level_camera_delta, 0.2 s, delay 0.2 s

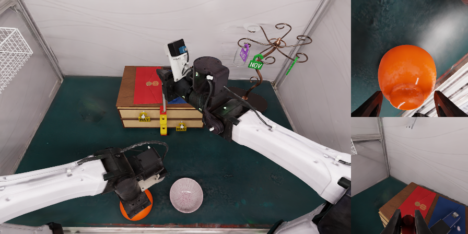R -25 349 433, -61 13 78, 79 -1 62, 18. L -110 624 155, 1 100 1, 56 0 -83, 70. Camera 688, 3 79 61, 100 -3 0

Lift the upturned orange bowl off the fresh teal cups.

R500500500500500500495 L500500500500500500484
